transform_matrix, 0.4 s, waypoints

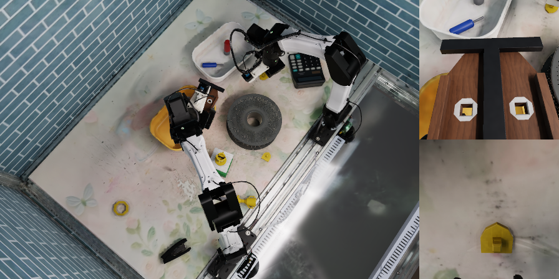R 302 -304 56, -3 0 -100, 96 -29 -3, 36. L 387 -11 163, 18 -70 -69, -98 -21 -4, 84. Camera 72 344 1417, 17 -21 -96, -79 -62 0
right matrix: 0.286 0.958 -0.034 0.302 0.958 -0.286 -0.005 -0.304 -0.014 -0.031 -0.999 0.056; gripper: 0.036
left matrix: 0.120 -0.976 0.181 0.387 -0.682 -0.213 -0.699 -0.011 0.721 -0.040 -0.691 0.163; gripper: 0.084

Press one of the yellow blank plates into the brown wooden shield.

right matrix: 0.298 0.955 0.006 0.310 0.955 -0.298 0.000 -0.302 0.001 0.006 -1.000 0.018
left matrix: 0.119 -0.976 0.181 0.388 -0.682 -0.213 -0.700 -0.011 0.722 -0.039 -0.691 0.163; gripper: 0.043
